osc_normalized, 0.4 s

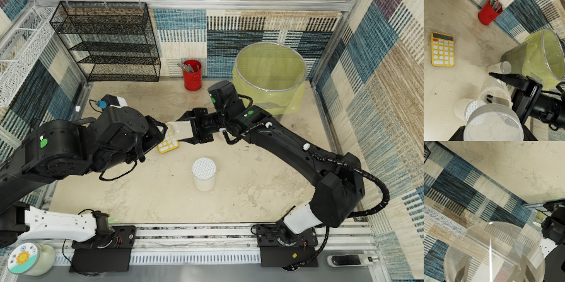R 260 41 262, 9 87 -49, -84 -20 -51, 52. L 188 89 359, 68 -34 -65, 21 -76 62, 55. Camera -129 -45 842, 52 -1 -85, -1 -100 1

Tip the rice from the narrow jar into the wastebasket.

[-0.002, -0.002, 0.003, 0.000, 0.000, 0.000, 0.77, 0.036, -0.034, -0.046, 0.003, -0.003, 0.001, 0.69]
